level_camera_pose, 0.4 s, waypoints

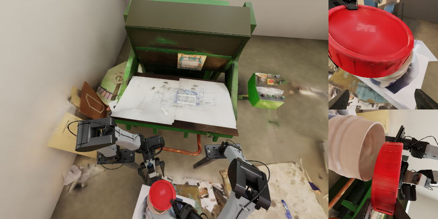R 35 745 -76, -71 46 53, -42 -88 21, 29. L -60 805 20, 28 34 -90, -95 -4 -32, 91. Camera 1021, -1 89 46, 100 1 0
R509686231429546553458412521029 L485701255528534410405496468091

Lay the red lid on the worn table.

R517680237449566555429431518012 L484701255528531409405497470092
